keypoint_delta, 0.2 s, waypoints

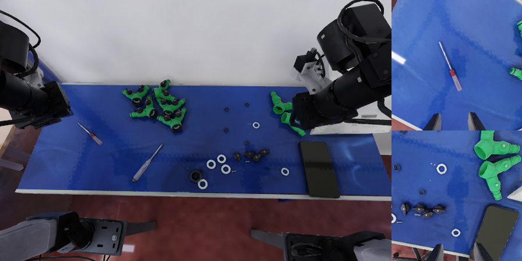R 230 385 208, -4 98 20, 98 0 20, 32. L -345 388 235, -14 95 28, 87 -1 49, 29. Camera 549, -3 90 43, 100 4 0

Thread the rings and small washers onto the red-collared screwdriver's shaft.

R471531511509504487499503487 L501530509484501496500501488
